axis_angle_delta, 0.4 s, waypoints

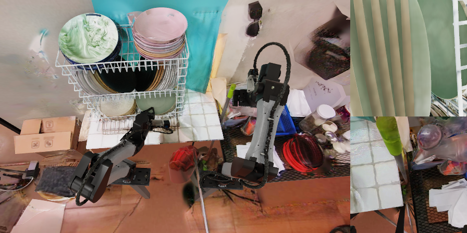R 271 -281 303, 46 -2 -89, -2 -100 1, 93. L 310 135 122, 93 -17 -33, -32 8 -94, 25. Camera -183 16 947, 49 0 -87, 4 -100 2

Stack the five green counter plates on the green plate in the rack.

left position: 5.3 -1.0 0.9; rotation: -0.27 -0.92 -0.29 6.8; gripper: 0.0
